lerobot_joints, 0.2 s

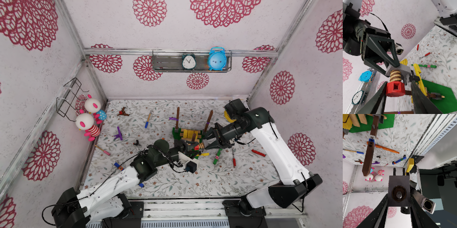R joints 22 88 100 -89 -48 110, 210 -84 310, -12 73 -67, -99 -15 1, 39. L joints -52 67 45 12 18 62, 198 -39 293, 33 -93 -16, -49 -3 -87, 48. Camera -93 83 909, 62 -3 -79, -2 -100 2
{"right_j1.pos": 21.5, "right_j2.pos": 88.2, "right_j3.pos": 100.1, "right_j4.pos": -89.0, "right_j5.pos": -47.7, "right_j6.pos": 109.7, "right_grip.pos": 42, "left_j1.pos": -52.4, "left_j2.pos": 66.7, "left_j3.pos": 45.0, "left_j4.pos": 12.1, "left_j5.pos": 17.9, "left_j6.pos": 62.2, "left_grip.pos": 52}

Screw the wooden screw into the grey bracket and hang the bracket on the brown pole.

{"right_j1.pos": 21.6, "right_j2.pos": 87.8, "right_j3.pos": 99.8, "right_j4.pos": -88.7, "right_j5.pos": -47.7, "right_j6.pos": 110.4, "right_grip.pos": 0, "left_j1.pos": -50.1, "left_j2.pos": 68.3, "left_j3.pos": 51.5, "left_j4.pos": -0.6, "left_j5.pos": 24.3, "left_j6.pos": 40.7, "left_grip.pos": 52}
